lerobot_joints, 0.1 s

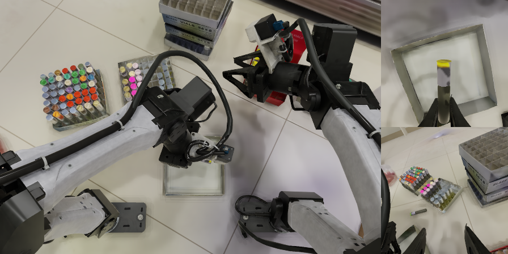R joints -2 68 45 -22 -53 -21, 297 -88 212, 45 79 -42, 77 -58 -26, 45. L joints -46 83 51 -54 15 60, 142 8 76, -12 -23 -97, -96 29 5, 13. Camera 4 1 710, 31 1 -95, 0 -100 -1
{"right_j1.pos": -1.7, "right_j2.pos": 67.7, "right_j3.pos": 45.1, "right_j4.pos": -21.8, "right_j5.pos": -52.9, "right_j6.pos": -21.3, "right_grip.pos": 49, "left_j1.pos": -46.1, "left_j2.pos": 82.9, "left_j3.pos": 51.1, "left_j4.pos": -53.9, "left_j5.pos": 14.5, "left_j6.pos": 59.7, "left_grip.pos": 14}

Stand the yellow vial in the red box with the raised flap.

{"right_j1.pos": 1.4, "right_j2.pos": 63.5, "right_j3.pos": 41.8, "right_j4.pos": -18.7, "right_j5.pos": -48.2, "right_j6.pos": -6.6, "right_grip.pos": 48, "left_j1.pos": -38.0, "left_j2.pos": 81.9, "left_j3.pos": 57.5, "left_j4.pos": -57.0, "left_j5.pos": 23.4, "left_j6.pos": 68.8, "left_grip.pos": 8}
